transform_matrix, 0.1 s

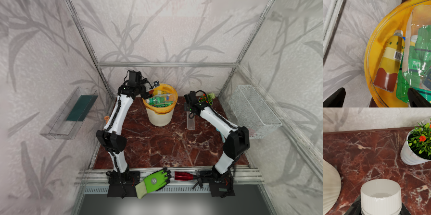R 447 -168 214, 70 -14 -70, -12 -99 8, 37. L 480 135 365, 71 -43 -56, -70 -31 -65, 82. Camera -122 68 888, 64 -1 -77, -1 -100 1
right matrix: 0.701 -0.118 0.703 0.447 -0.026 -0.990 -0.141 -0.168 0.712 0.081 -0.697 0.214; gripper: 0.037
left matrix: -0.104 -0.696 0.711 0.480 -0.847 -0.313 -0.430 0.135 0.521 -0.646 -0.557 0.365; gripper: 0.082

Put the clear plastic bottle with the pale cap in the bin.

right matrix: 0.576 0.004 0.817 0.431 0.198 -0.971 -0.135 -0.158 0.793 0.239 -0.560 0.263; gripper: 0.032
left matrix: -0.013 -0.689 0.725 0.451 -0.823 -0.404 -0.398 0.152 0.567 -0.602 -0.562 0.375; gripper: 0.084
